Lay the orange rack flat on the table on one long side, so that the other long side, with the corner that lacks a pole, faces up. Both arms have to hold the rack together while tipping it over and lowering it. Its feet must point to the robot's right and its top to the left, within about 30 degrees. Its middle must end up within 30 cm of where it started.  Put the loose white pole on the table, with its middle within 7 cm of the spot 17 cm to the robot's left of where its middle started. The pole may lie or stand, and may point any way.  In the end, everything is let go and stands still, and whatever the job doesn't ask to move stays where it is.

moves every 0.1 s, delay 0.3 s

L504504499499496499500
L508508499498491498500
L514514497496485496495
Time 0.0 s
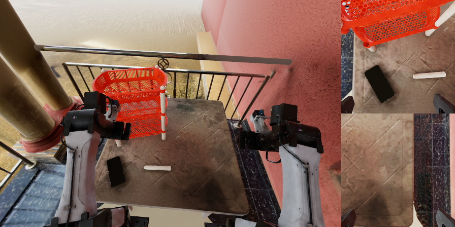C546 R581632335502588547600501494095 L444631344504586550600500492094

L516515497496479495495
L516517497497474495495
L515518497497471495500
L515520497498470495495
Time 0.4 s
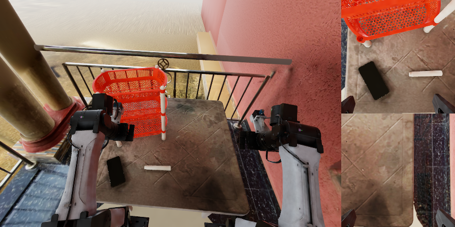C546 R581632335502588547600501494095 L448635344504589545600497498091

L514521498498469495500
L514524499498468495495
L514525499498468495500
L515528500497468495495
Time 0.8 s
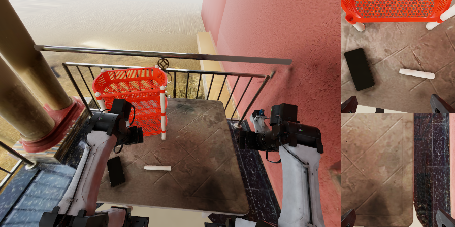C546 R581632335502588547600501494095 L456644342499593538598493519086

L515530501496469495500
L515532501496469495495
L515533500496469496500
L515533499496470496495
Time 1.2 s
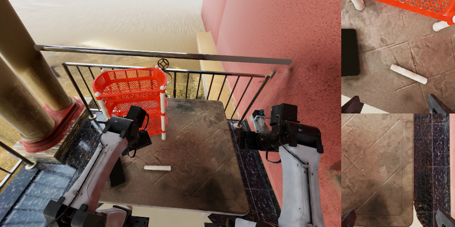C546 R581632335502588547600501494095 L462653340495595532589490544080

L515533500495470496500
L514533500495470496500
L514533499495470495500
L513533497495471495494
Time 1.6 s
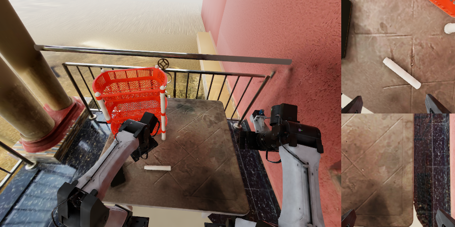C546 R581632335502588547600501494095 L469665339492597522572490569074

L513533496494471494494
L513533496494472494494
L512531496493473494500
L509522496495480496500
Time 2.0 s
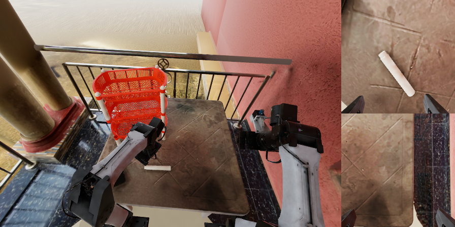C546 R581632335502588547600501494095 L473674339492598515553491584070

L507519496495482496500
L505517495495483496500
L504518494494484497500
L502515494494487498500
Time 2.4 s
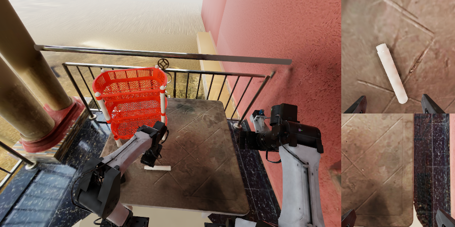C546 R581632335502588547600501494095 L476683340494599510532493595066

L501513494494489498494
L500512494494489499494
L499512493494489499500
L498513493494488499500
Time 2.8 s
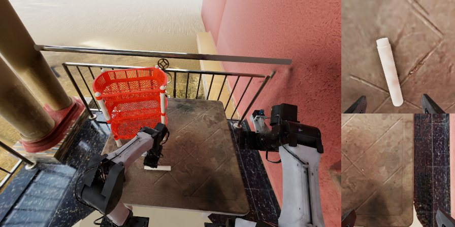C546 R581632335502588547600501494095 L479687340498600507519494598064

L497513493494488499500
L496511494494490499500
L496508494495493500500
L496505494495496501500
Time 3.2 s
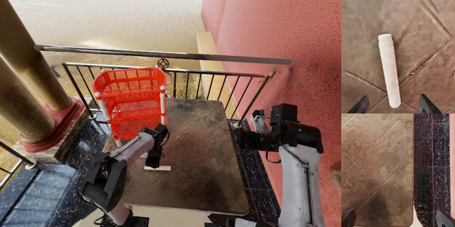C546 R581632335502588547600501494095 L480690340500600504510496599060

L496504493496497501500
L495504493495498502500
L495504493496498502500
L495503492496498502500
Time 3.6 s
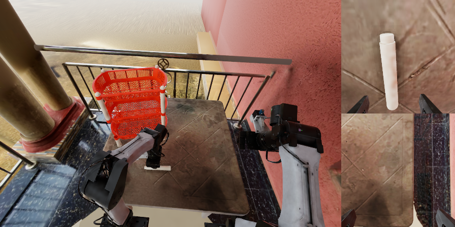C546 R581632335502588547600501494095 L480691340501600503505497600060

L495503493496498502500
L495503492496498502500
L495503492495498502500
L495503492495498502500
L495503492496498502500
L495503492496499502500
L495503492496499502500
L495514493496498502500
L495524494496497502500
L495523494495497502500
L496523496496498501500
L497519498498498501500
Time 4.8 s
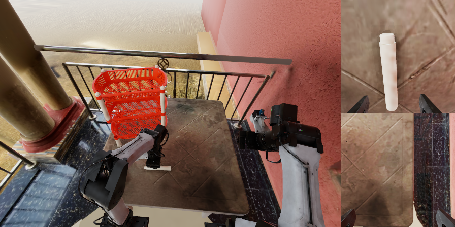C546 R581632335502588547600501494095 L480693340501600503504497600060

L496519497498498501500
L496519496497498501500
L496515496497498501500
L496512496497498501500
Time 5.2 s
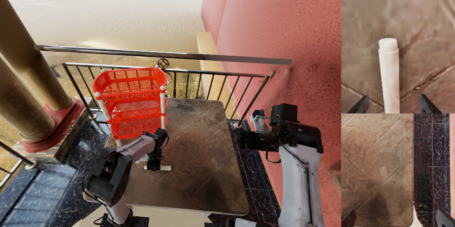C546 R581632335502588547600501494095 L480699340501600502503498600060

L496511496497498501500
L495512495496498502500
L495514493496498502500
L494513493496498502500
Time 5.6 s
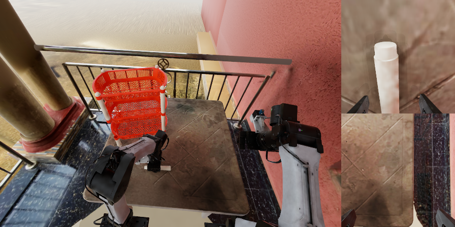C546 R581632335502588547600501494095 L480703340501600503503497600060

L494510493496498502484
L495506494496498502484
L495505494496498502492
L494504493496498502500
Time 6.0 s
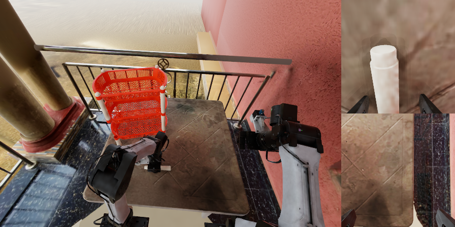C546 R581632335502588547600501494095 L480706340501600503503497600053

L494504493496498502500
L494504493496498502500
L494504493496498502460
L494504492496498502460
L494504492496498502477
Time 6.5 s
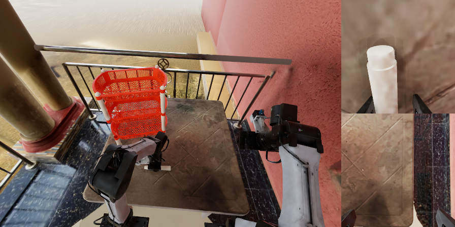C546 R581632335502588547600501494095 L480706340501600503503497600045

L494504492496499502480
L494503492496499502480
L494503492496499502480
L494504492496499502490
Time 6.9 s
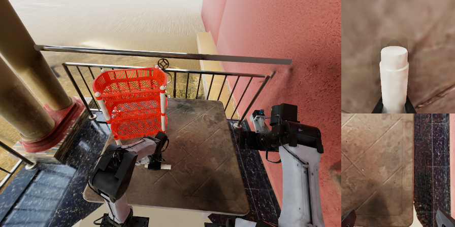C546 R581632335502588547600501494095 L480706341501600503503497600021

L494504492496499502490
L494503492496499502490
L494503492496499502490
L494503492496499502490
L495503492496499502490
L494504492496499502490
L495503492496499502490
L495503492496499502490
L495503492496499502490
L495503492496499502490
L495503492496499502490
L495503492496499502490
L492491492496500502490
L490479493496502502490
L483472495497510501490
L480465501501520500490
L476464508504527498490
L474467511506531497490
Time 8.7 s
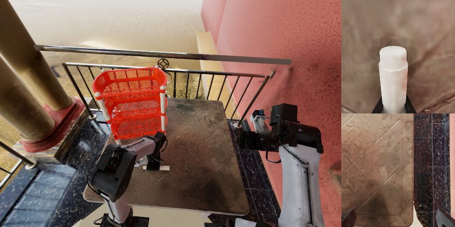C546 R581632335502588547600501494095 L476705337499600495502505600020

L470475511506533497490
L467481511506535498490
L466487511506536498490
L466492510506537498490
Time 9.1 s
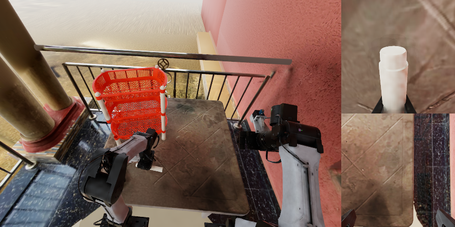C546 R581632335502588547600501494095 L467699336499600494520506598020

L468499508506537498490
L473502509506536499490
L483501512508529499490
L490503516509525499490
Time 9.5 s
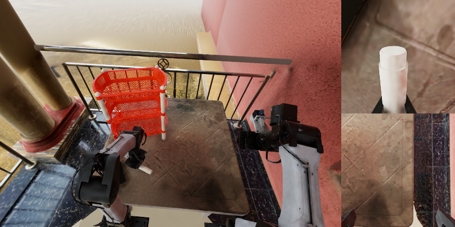C546 R581632335502588547600501494095 L454699336500600493549506587020

L492506517509521500490
L493507517509518500490
L493508517508515500490
L495505517508512500490
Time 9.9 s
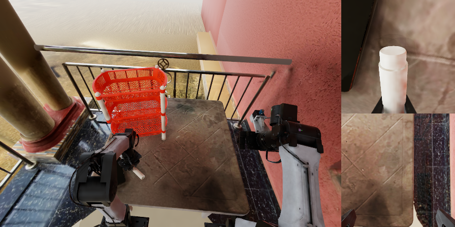C546 R581632335502588547600501494095 L449701335501600493566505575020

L497505517507509500490
L498504516508506500490
L499506516507504501490
L499506515507503501490
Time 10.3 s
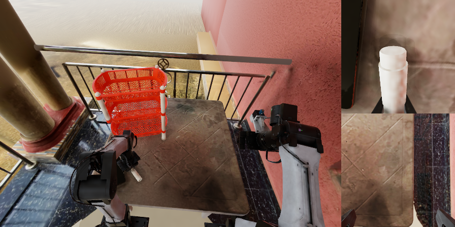C546 R581632335502588547600501494095 L447704335501600493574504568020

L499504516507503501490
L499504515507503501526
L499504515507503501526
L499503515506503501521
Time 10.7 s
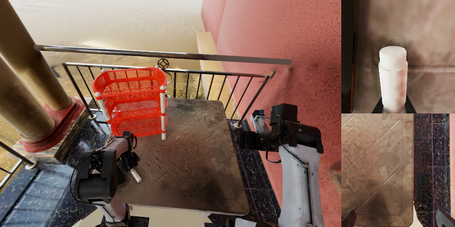C546 R581632335502588547600501494095 L447706335501600494575503566020

L501502516507503500500
L502502516507503499500
L502502516507503499500
L502502516507503499500
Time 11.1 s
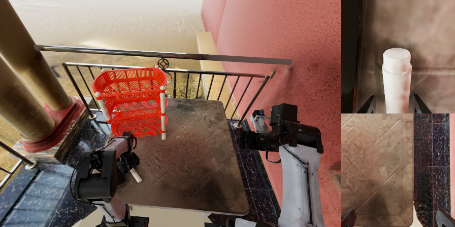C546 R581632335502588547600501494095 L446706335500600493575504566044

L502502516507503499500
L502502516507503499500
L502502516507503500500
L502502516507502500500
L502502516507502500500
L502502516507502500500
L502502516507502500500
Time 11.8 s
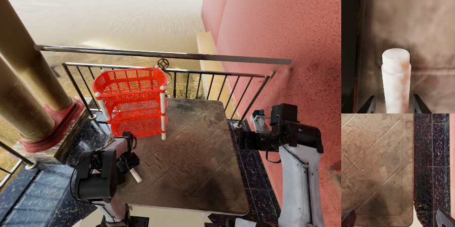C546 R581632335502588547600501494095 L446706335500600493576504565044

L502502516507502500500
L502502516507502500500
L502502516507502499500
L502502516507502499500
L502502516507502500500
R494502503502497497500 L501491516512502500500
R489505505504494494500 L500480517516501500500
R480508509508490490500 L499470519524500498500
R476506512512488486500 L497461521529500496500
R474503517516487484500 L495458522533500495500
R474502521519487484500 L495460523533500495500
R474503524521488484500 L495461524533502495500
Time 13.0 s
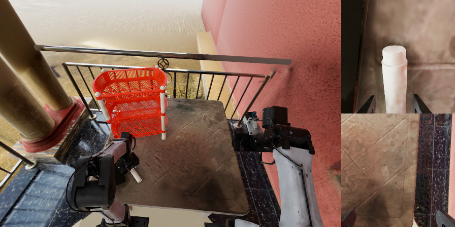C546 R574637336502587549600496504095 L445702335502600507574494566044

R473503526522489485500 L494460526534503496500
R471500528524490486500 L493459527534504497500
R470498530525491487500 L492457528534504499500
R479493525522495490500 L495463526528505500500
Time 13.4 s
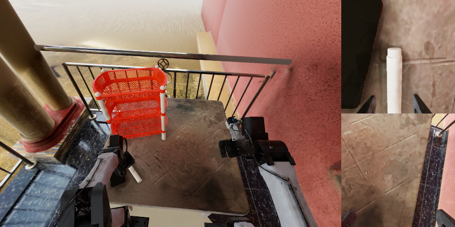C546 R563643339504579561596480520095 L443693337506594532571473565044

R478492525521497492500 L495463526527505501500
R475492525522498493500 L494462525528506502500
R472495523521497493500 L492461524528505503500
R470497523521498494492 L491457525529506505500
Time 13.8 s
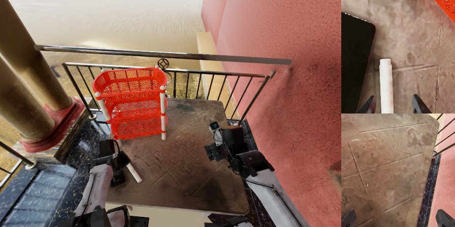C546 R553648344504568573591467526095 L440687339509585551570458558044

R470496526522500495492 L491455526529507506500
R467498527521501495500 L490454525529507507500
R466500527520502496494 L489452524530508508506
R466498526521504497494 L489450524530509509506
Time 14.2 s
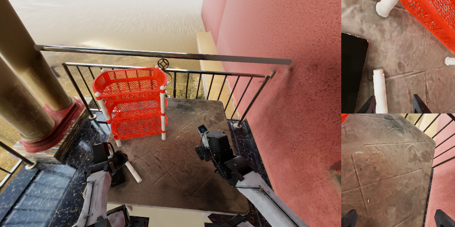C546 R541651349503556583586456527088 L437682342509575565570449550044

R467497525521505498500 L488449524530509510500
R467496524521507499494 L489447524529510511500
R467496523520508501494 L489446524529511513500
R467496522520509502500 L489446523529511514500
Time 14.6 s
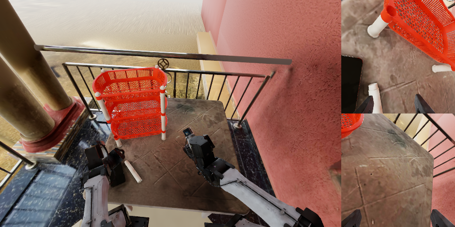C546 R528658355504545589582447523082 L433675345509563577572442539050

R467496522520510504494 L488446523529512515500
R467493522521511506494 L488446522528512516500
R466489523522512508500 L488445521528513517500
R465486523524513511495 L488441521528514519506
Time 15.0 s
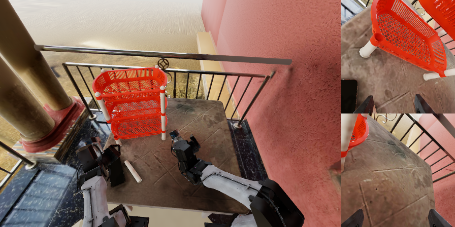C546 R518663360508535593580442515075 L429669349511551585576441526050

R465487522524515514495 L487436522530515521506
R474487516520513513500 L489437520528514520500
R476489514520514516500 L489434520529515523500
R477490514520515518500 L488432519530516525500
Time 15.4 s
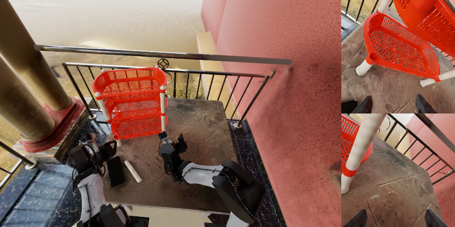C546 R505668367515521597582443500068 L425664352514539591581442512054

R474495515520515521493 L487431520531517527500
R476500512518514520493 L488432518531518528500
R487497505514511516500 L495441513526515525500
R490495504513510516500 L498445510525514525500
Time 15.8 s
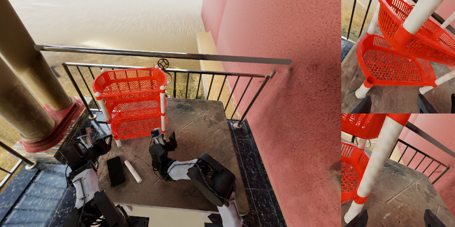C546 R495669373524506597587455481066 L419656357521526594586450495055

R492496503511509515500 L499448508523513524500
R489499504511507515500 L497451509522512523500
R491503501507505511500 L498455506519510521500
R493504499506504509500 L500458505518509520500
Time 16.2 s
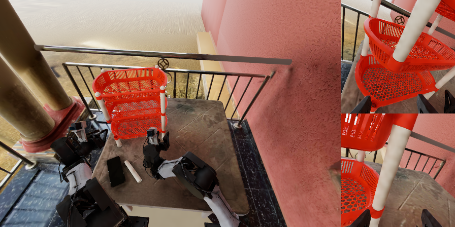C546 R489670377534497594591475466061 L416647362530513594591465476055

R493503500505504508500 L501460504517508519500
R492503501505504509500 L500462504517508518500
R492505501505503508500 L499463504516507518500
R492506500504503507500 L499463503516507518500
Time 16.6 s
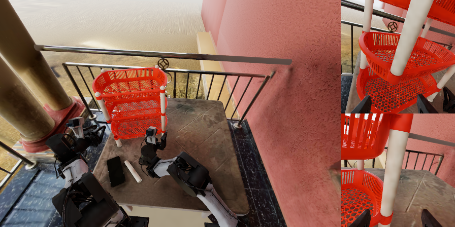C546 R487670378539495592591485461061 L414643363535508593591474468055

R492506500504502507500 L500463503516507518500
R494506499502502504500 L501467501514505516500
R496505498501501503500 L502471500512504514500
R496504498 L503472500511503512500
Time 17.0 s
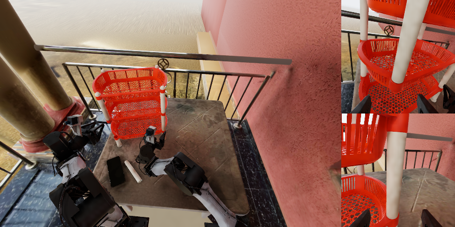C546 R485671379543493590590496457061 L413640365540505592591483462055

R496505498 L502473500510503512500
R496505498 L502473500510502511500
R496504498 L502474500510502511500
R496504498 L502475500509502510500
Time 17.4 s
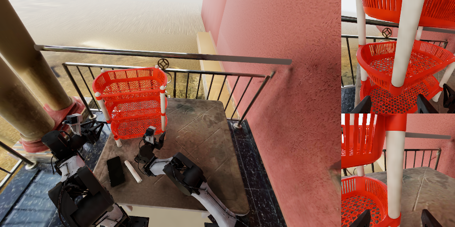C546 R485671379544494589589498455061 L413639365541504591590486460055

R495504498 L502476500509502510500
R495504498 L502476500509502510500
R495504498 L502476500509502510500
R496504498 L502476500509502510500
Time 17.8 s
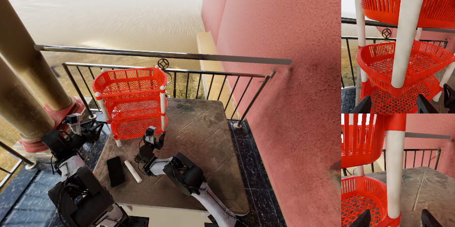C546 R485671379544494589589498455061 L413638365542503591590487459055

R496504499 L502476500509501510500
R496504499 L501476500509501510500
R497504499 L501478500508501509500
R497505499 L502479500507501508500
R497505499 L502480500507501508500
R497505499 L502481499507501508500
R497505499 L502481499507501508500
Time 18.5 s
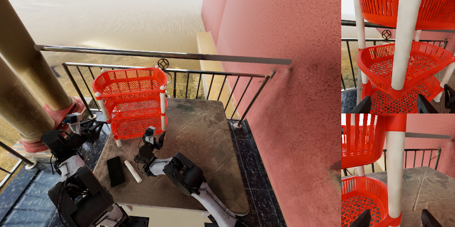C546 R484671379544494589590498455061 L413637365542503591591490459055

R497505499 L502481499507501507500
R497504499 L502481499507501507500
R498503500 L502482499506501507500
L502483499506501507500
L502483499506501506500
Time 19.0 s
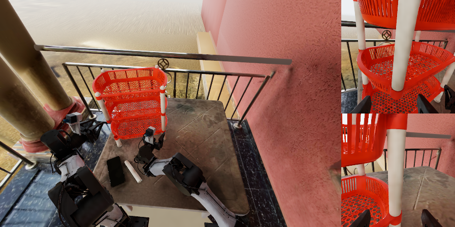C546 R484672379544494590590498456061 L413637365542502591591491459055

L502483499506501506500
L502483499506501506500
L502483499506501506500
L502484500505501506500
L501485500505501506500
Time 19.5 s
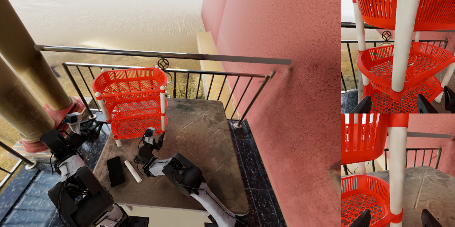C546 R484672379544494590590498456061 L413637365542502591591492458055

L501486500504501505500
L502488499504501504500
L502489499504500504500
L501489499503500504500
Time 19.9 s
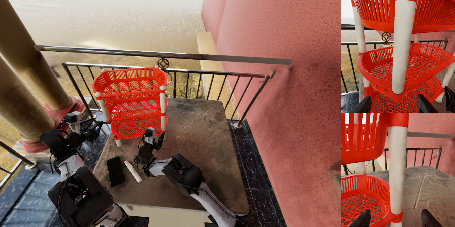C546 R484672379544494590590498456061 L413635365542501591590494458055

L501490499503500504500
L501490499503500504500
L501489499503500504500
L501489499503500504500
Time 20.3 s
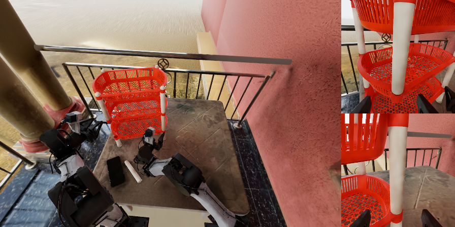C546 R484672379544494590590498456061 L413635365543501591590494458055

L501489499503500504500
L501489499504500504500
L501488499504500504500
L501489499503500504500
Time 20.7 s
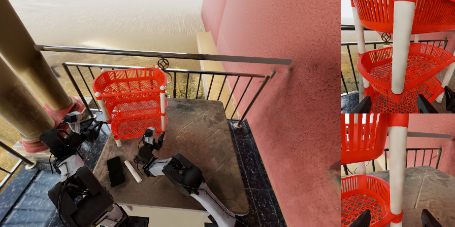C546 R484672379544494590590498456061 L413635365543501591590494458055

L501490499503500503500
L501490499503500503500
L502490499503500503500
L502490499503500503500
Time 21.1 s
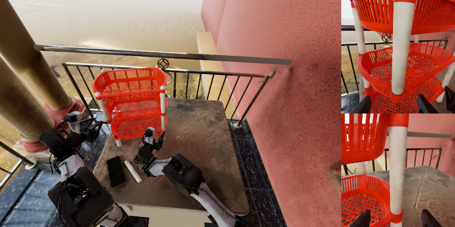C546 R484672379544494590590498456061 L413635365543501591590495458055

R505498510501502499500 L509489508503500503500
R510497519502504499500 L515489517503499503500
R509498518501503499500 L514489516503499503500
R514497519501503498500 L513489519503499503500
R512496517501502498500 L507491518503497502500
R508495517501501497500 L506492520502497502500
R505496515501500497500 L507495519502498501500
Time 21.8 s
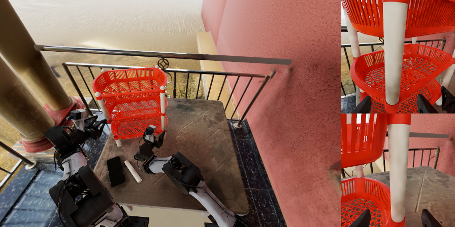C546 R486672384548493587588500452061 L417634369544501590590496456055

R504497512501500497500 L504495516
R503497510 L503496513
R502497509 L503494512502498502500
R502497510 L503493512502498502500
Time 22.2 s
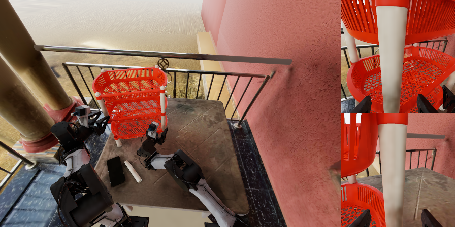C546 R489672388550492586586500449061 L419633374544501590590497457055

R503497511501499498500 L504493513502499502500
R503498511 L504496513
R502499508500499497500 L503498510
R500500505499499497485 L502498507501499501489
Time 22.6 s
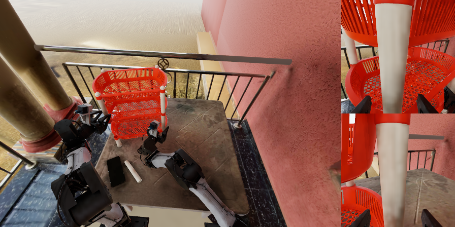C546 R490671390551491585586500449061 L420633376543501590590497457055

R498499504499498497485 L501497505501498501489
R498499503499498497492 L501496504502499501494
R498499503500498497500 L501496504
R498498503 L502496504
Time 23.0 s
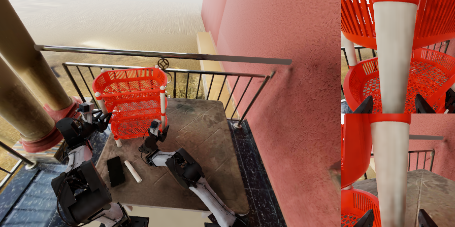C546 R491671392552491585585500448046 L420633378543501590590497457045

R498498502 L502496504
R499498502500499499460 L502496504502499501460
R499497502500499499460 L502496504502499501460
R499497502500499499476 L502496504502499501476
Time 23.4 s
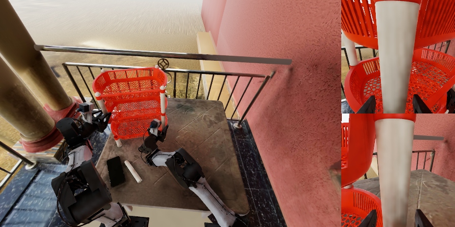C546 R491671392551491585586499448046 L420633378542501591591497458045

R499497502500499499477 L502496504501499501475
R499497502500499498477 L502496504501499501475
R499497502 L501496504
R499497502 L501496503
